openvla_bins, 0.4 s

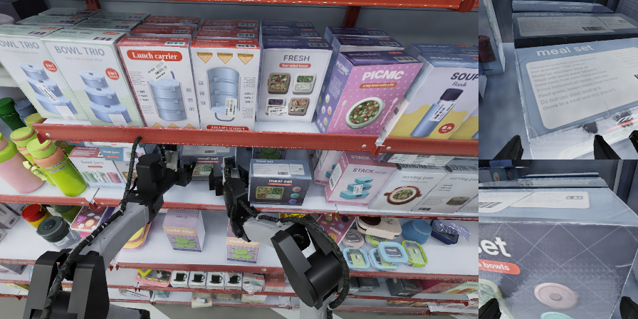R -47 37 802, -21 -64 74, 98 -12 18, 93. L -186 13 776, 32 -42 85, 95 17 -27, 57. Camera 1005, 2 -70 -72

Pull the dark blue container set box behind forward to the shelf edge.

110 132 123 129 116 119 255 146 131 124 127 144 137 158
